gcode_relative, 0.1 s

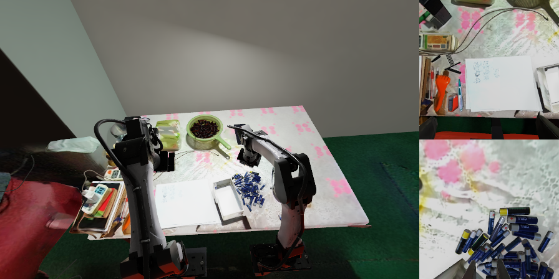R 398 -128 108, 17 -7 -98, -45 -89 -2, 18. L 268 246 342, 44 1 -90, 1 -100 0, 92. Camera -110 64 904, 65 -1 -76, -5 -100 -3

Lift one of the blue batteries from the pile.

T1 G91 G1 X-0.8 Y-2.7 Z-14.1 A0.0 B0.7 C-0.7 S17.5
